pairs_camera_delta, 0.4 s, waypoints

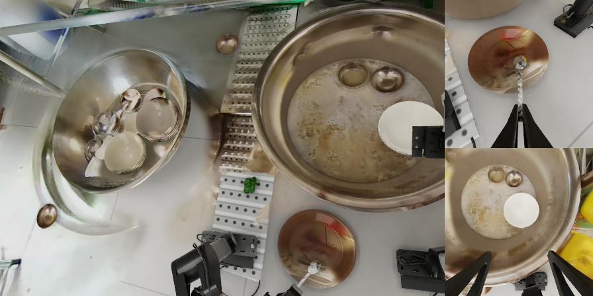R 499 -24 678, 31 -16 94, 95 1 -32, 92. L 203 430 868, 68 -30 67, 68 59 -43, 8. Camera 1059, -30 -32 -90

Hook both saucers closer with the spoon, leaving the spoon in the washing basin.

R: position x=+0 y=+0 z=+0 | L: position x=-5 y=-100 z=-99 rotation rx=+5.4 ry=+1.8 rz=+0.3 grip=-8
